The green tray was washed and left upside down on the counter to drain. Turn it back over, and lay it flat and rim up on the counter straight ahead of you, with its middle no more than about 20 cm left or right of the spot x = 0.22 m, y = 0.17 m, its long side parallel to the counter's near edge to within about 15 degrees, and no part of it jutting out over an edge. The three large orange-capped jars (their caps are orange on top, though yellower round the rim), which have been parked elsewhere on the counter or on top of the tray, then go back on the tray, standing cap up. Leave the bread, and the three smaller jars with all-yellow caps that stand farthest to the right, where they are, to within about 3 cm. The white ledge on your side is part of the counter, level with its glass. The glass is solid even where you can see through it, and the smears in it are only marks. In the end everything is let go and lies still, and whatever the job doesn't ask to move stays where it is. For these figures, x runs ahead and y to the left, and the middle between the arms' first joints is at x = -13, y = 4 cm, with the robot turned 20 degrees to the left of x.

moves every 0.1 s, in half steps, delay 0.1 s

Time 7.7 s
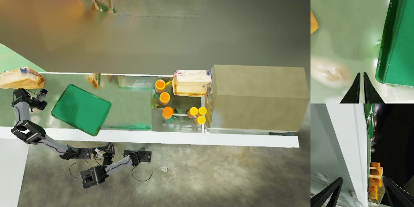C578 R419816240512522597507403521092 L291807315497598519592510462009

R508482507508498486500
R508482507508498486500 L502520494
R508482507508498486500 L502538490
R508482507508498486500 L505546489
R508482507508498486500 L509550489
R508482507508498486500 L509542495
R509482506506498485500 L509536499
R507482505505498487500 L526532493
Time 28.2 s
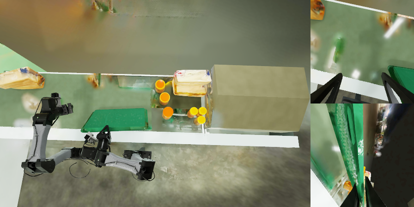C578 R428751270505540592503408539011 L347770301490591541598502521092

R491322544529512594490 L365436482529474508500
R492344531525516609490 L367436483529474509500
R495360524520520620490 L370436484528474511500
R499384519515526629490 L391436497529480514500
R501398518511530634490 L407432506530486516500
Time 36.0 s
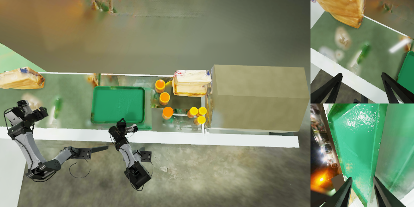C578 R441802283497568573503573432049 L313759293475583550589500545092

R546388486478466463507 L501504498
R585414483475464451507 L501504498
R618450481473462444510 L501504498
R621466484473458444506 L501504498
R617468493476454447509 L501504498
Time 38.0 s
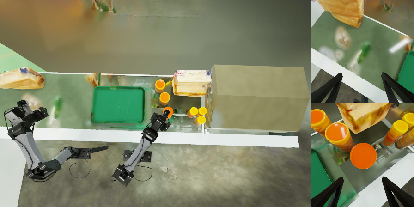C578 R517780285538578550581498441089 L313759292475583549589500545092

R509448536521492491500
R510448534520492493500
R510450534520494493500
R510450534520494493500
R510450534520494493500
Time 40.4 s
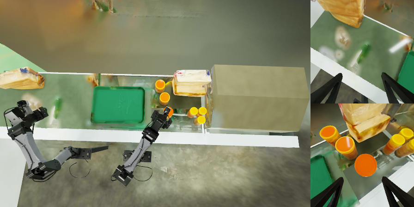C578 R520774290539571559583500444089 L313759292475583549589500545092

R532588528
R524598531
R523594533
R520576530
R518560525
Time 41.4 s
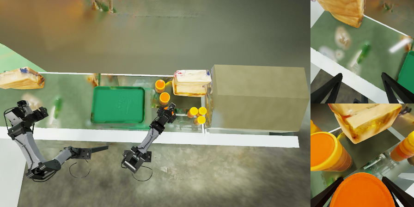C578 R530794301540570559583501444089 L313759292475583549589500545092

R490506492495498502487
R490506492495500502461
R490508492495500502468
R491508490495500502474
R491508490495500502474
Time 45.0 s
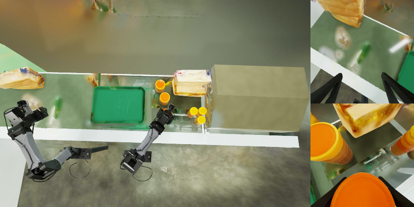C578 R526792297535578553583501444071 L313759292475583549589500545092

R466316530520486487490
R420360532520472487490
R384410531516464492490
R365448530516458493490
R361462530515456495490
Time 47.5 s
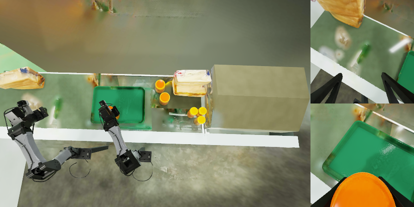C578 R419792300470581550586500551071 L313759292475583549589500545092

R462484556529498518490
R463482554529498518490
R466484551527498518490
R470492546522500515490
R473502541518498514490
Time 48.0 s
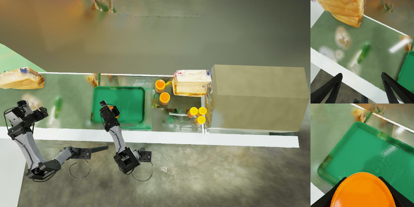C578 R417794303468577555586500551071 L313759292475583549589500545092

R475512535515498510490
R477512530513498510490
R479512524510498508490
R484512519506498507490
R484512517505498504490
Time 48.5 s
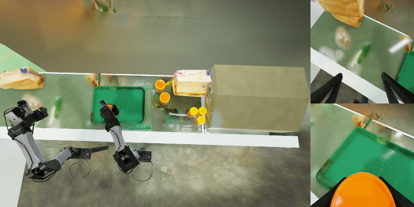C578 R416794305465573559586500551071 L313759292475583549589500545092

R485512516505498504490
R485512516505498504490
R487512516505498504490
R485512516505498504490
R485512516505498504490
R485512516505498504490
R487512516
R487512516
R488512513
R492512510
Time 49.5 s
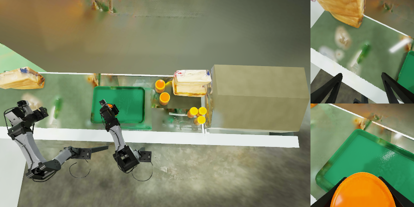C578 R415794306465572560586500551071 L313759292475583549589500545092

R492512510
R493512506
R495512502
R495512502
R495512502
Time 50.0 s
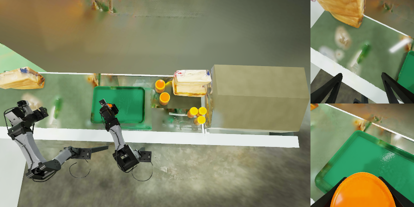C578 R415794307464571561586499551071 L313759292475583549589500545092

R495512502
R496512500
R496512500
R496512500
R498512499
R498512499497500501521
R498512499497500501521
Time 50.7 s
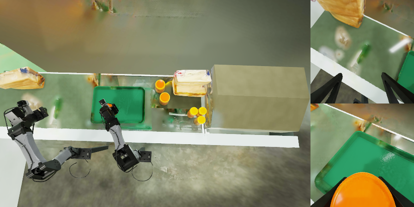C578 R415794307464571561586500551072 L313759292475583549589500545092

R496510498497498501518
R496502500
R495496502
R495496502
R501470492
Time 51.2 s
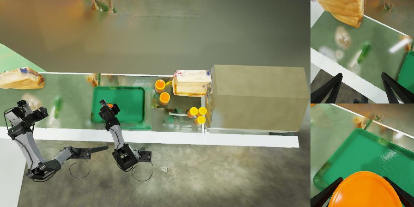C578 R415796307464572559586500552091 L313759292475583549589500545092

R508444480
R519404463
R527362450
R542344450505504504500
R556348452501508503500
R596404470496520498500
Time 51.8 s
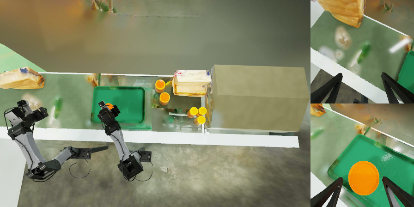C578 R419778300463570561586500552091 L313759292475583549589500545092

R631456491493534497500
R649492504491540496500
R646500507494540500500
R641502510497538501500
R636500510499538502500
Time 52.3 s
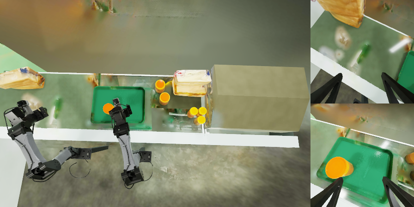C578 R445771303481571567596500528091 L313759292475583549589500545092

R635496514502538501500
R631492517502536501500
R632494521502536501500
R631498529504538502500
R632492536506538500500
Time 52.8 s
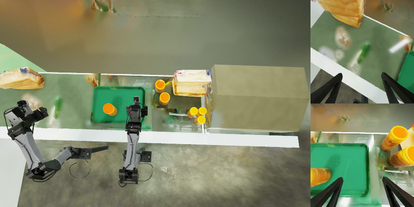C578 R475774306502574567600500498091 L313759292475583549589500545092

R635476546512538498500
R639462552516538498500
R640458554517540496500
R616460545515534495500
R591462537515528495500
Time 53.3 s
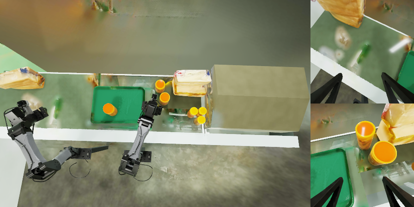C578 R502778311518576563596500472091 L313759292475583549589500545092

R572464531515524495500
R567464527513522494500
R553462524513518494500
R537462519512514496500
R524462516512510496500
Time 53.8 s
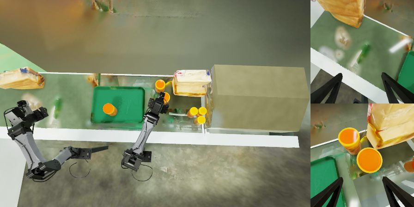C578 R512779314524575561593500463091 L313759292475583549589500545092

R520462515510508496500
R520464515510508496500
R520464515510508496500
R520466515510508496500
R521466513510508496500
R521466513510508496500
R521466513510508496500
R520466515510508496500
R520468515510508496500
R517470511510508496500
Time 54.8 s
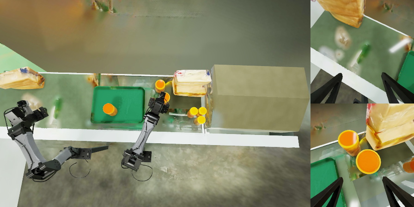C578 R513777315525574562592500462091 L313759292475583549589500545092

R514478508508506497500
R514478508507506499500
R512480507505506498500
R512480507505506498500
R512480507505506498500
R511480509505506498500
R510480508505504498500
R509484506505504498500
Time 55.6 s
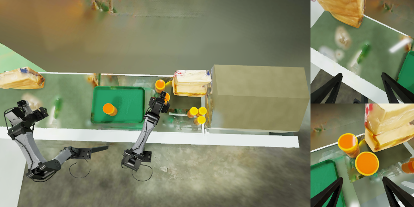C578 R514776316527573563592500460091 L313759292475583549589500545092

R507488503
R507488503
R507488503
R507488503
R520508510
R531530519
R536554529
R529572535
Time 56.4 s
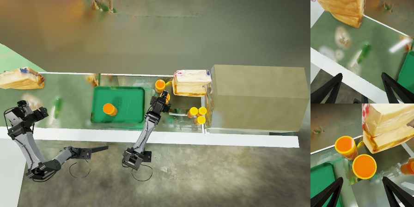C578 R518778318529572563591500458091 L313759292475583549589500545092

R519580538
R515584538
R512572533
R508558527
R504542521
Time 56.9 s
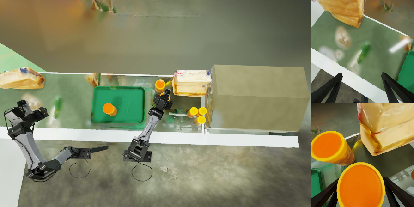C578 R522791325530572563590500457091 L313759292475583549589500545092

R502534516
R499528508
R495522502
R494512500497496501484
R493506497497496501484
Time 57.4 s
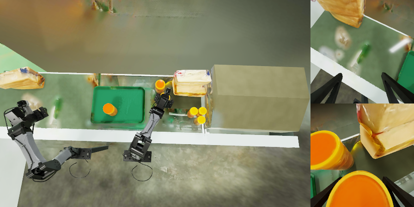C578 R524794328530571564590500457087 L313759292475583549589500545092

R491506496497496501461
R493508495497496501469
R493508495496498500474
R494508493496498500474
R493508495496498500474
R493508495
R493508495
R493508495
R493508495
R494508493
R496508494
R496508494
R496508494
R496508494
R496508494
R497508492
R499508493
R499506493
R496508494
R496506494
R496506494
R499508493
R498506495
R496506494
R496508494
R498508495
R499508493
R499508493
R496506494
R496506494
R496478494
R499450493
R499406493
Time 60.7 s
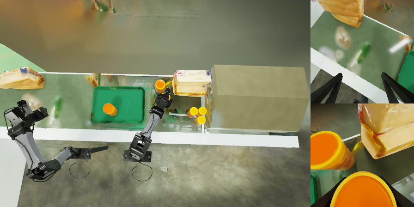C578 R523794328529571564591501458071 L313759292475583549589500545092

R499360497
R479330509508492497490
R459304520518486492490
R417332523523472490490
R376366523525462491490
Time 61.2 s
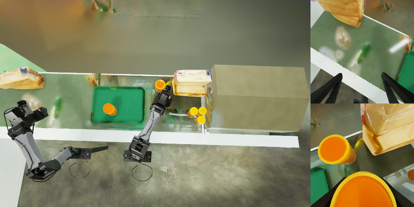C578 R520784326524579556592500461071 L313759292475583549589500545092

R353400522524454495490
R348422525523452496490
R349434521522452500490
R353432522523452501490
R354424525528452500490
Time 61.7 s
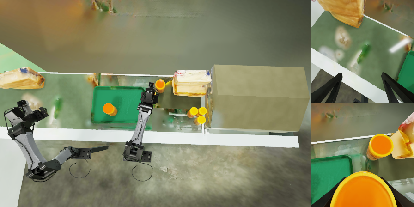C578 R489780328506580560600500491071 L313759292475583549589500545092

R351418526530452501490
R349418527529452503490
R348418529530452506490
R350418530529452508490
R350420534529452508490
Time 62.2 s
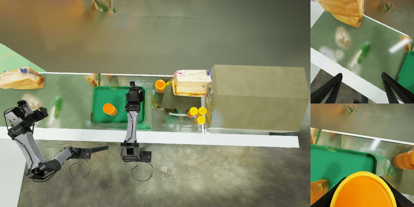C578 R463780329489580559598501518071 L313759292475583549589500545092

R361436539529456509490
R372456543526460511490
R414486541526472511490
R448502544528482511490
R471500544530490510490
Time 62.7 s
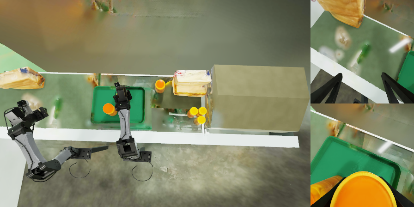C578 R441785329474581553591502541071 L313759292475583549589500545092

R481500542530494510490
R480488544530494512490
R480478544530496512490
R479468546530496512490
R482478538526496511490
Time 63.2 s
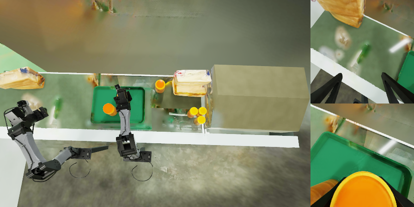C578 R440794330473579555590501543071 L313759292475583549589500545092

R483486532522496509490
R484496528520496510490
R487504523516496509490
R486512518512496507490
R488512513509496506490
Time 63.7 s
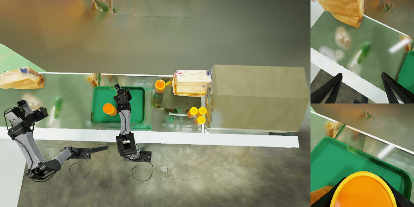C578 R439794333471574561590500543071 L313759292475583549589500545092

R490512509504496506490
R491512505502496505490
R490512504500496504490
R490512503
R490512503
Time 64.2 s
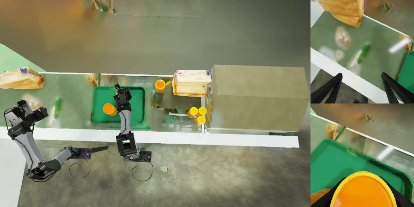C578 R439794334471572563590499543071 L313759292475583549589500545092

R490512503
R490512503
R490512503
R491512501
R494512498
R496512494
R498512495
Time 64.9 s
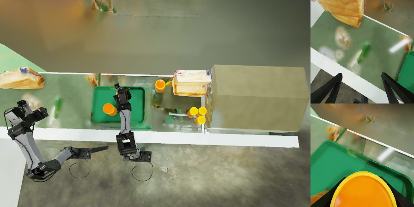C578 R438794335469571563590500544071 L313759292475583549589500545092

R499512493
R500512494
R500512494498500499522
R500512494498500499522
R500510494496500498518
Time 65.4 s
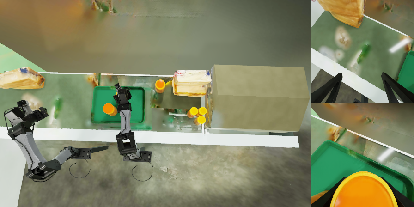C578 R438795335469571563590500544082 L313759292475583549589500545092

R500494500
R501486503
R501486503
R507464492
R512440481
R519402464
R523364449
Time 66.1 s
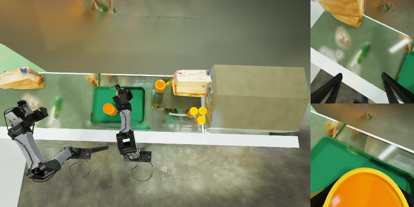C578 R438797333469574560590501544091 L313759292475583549589500545092

R535330445507502503500
R545318447510504502500
R578360467506518500500
R606410483502530501500
R629456501497540501500
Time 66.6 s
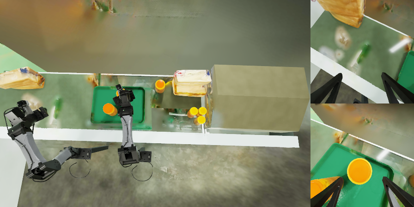C578 R447775328471571564591500540091 L313759292475583549589500545092

R636472510498546499500
R635470522503548499500
R635474533503550499500
R640478537503552499500
R642478538505554498500
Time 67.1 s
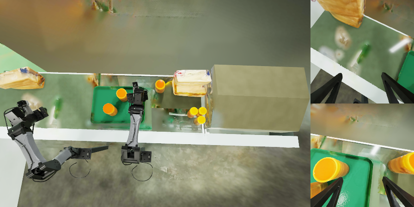C578 R473776331489573567599501515091 L313759292475583549589500545092

R644472539507554499500
R645468541508556497500
R630462542510550496500
R616462534510546496500
R589460525510538496500
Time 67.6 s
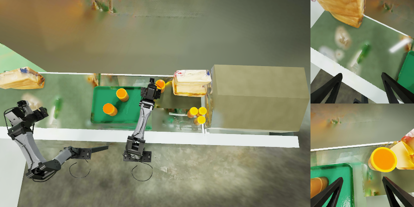C578 R499779339509575566599502484091 L313759292475583549589500545092

R575458522510532496500
R552456515511524494500
R536456508509518495500
R526456506509514495500
R521456506509512495500
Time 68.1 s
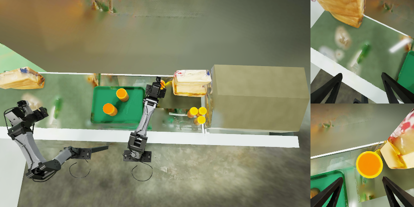C578 R506780341516575565597501475091 L313759292475583549589500545092

R520460504509510495500
R520460504509510495500
R520460504509510495500
R520460504509510495500
R520460504509510495500
R518462503509510495500
R516462502508508497500
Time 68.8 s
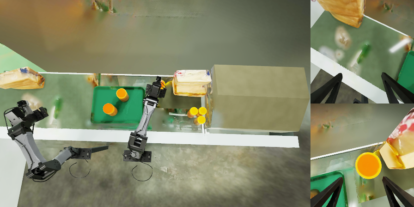C578 R507778342518574565596501473091 L313759292475583549589500545092

R513468501507506499500
R511472500505506498500
R509474499505504498500
R506474500505504498500
R506476500505504498500
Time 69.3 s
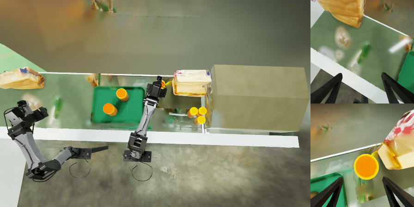C578 R508777342519573565596501472091 L313759292475583549589500545092

R506476500505504498500
R506476500505504498500
R506476500505504498500
R506476500505504498500
R504476500
R502478501
R501482498
R500482500
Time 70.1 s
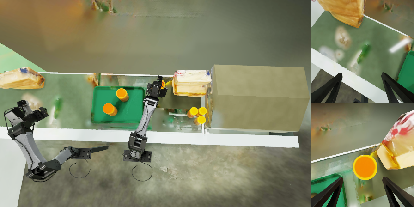C578 R509777342520573566595500470091 L313759292475583549589500545092

R500484500
R507504505
R514528508
R520550521
R520578532
R513600538495496502500
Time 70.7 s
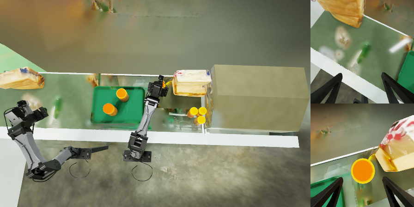C578 R512777345523569568595500468091 L313759292475583549589500545092

R508606538493496501500
R507582531497496501500
R506556528
R504538523
R503534520
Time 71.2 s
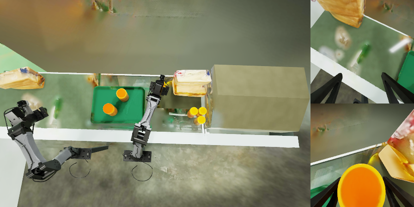C578 R514791350522572566595500468091 L313759292475583549589500545092

R500530515
R498524510
R497518507498496499484
R498518506498496499484
R498518506498496499460
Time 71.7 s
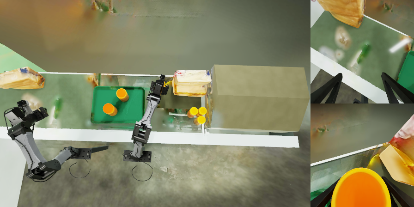C578 R514793352522571567595500468076 L313759292475583549589500545092

R496518505497496501469
R496520505497496501473
R496520505497496501473
R496520505497496501473
R496518505
R496518505
R497518503
R497518501
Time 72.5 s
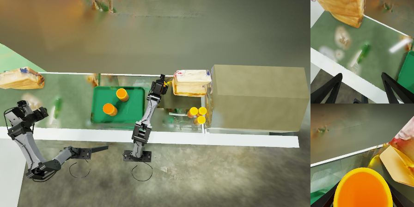C578 R515793352522571567595500468072 L313759292475583549589500545092

R497518501
R497518501
R497518501
R497518501
R496518498
R496518498
R496518498
R496490498
R496462498
R497418497
R495374496
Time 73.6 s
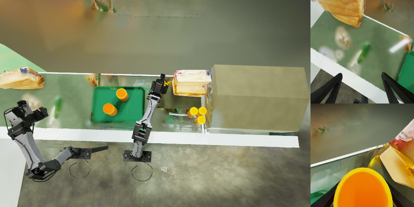C578 R515793352521574564595500469072 L313759292475583549589500545092

R477342487505492498490
R461326480512488496490
R424364448512480496490
R392384420512474496490
R365392413519468495490
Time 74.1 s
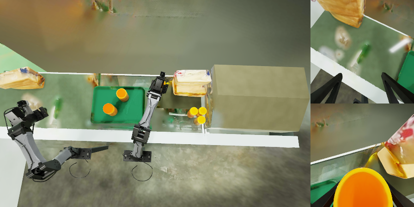C578 R510782345518578559596500472072 L313759292475583549589500545092

R355402415523464496490
R363412423525464497490
R373418429527466498490
R380420434529468497490
R379420436531468498490
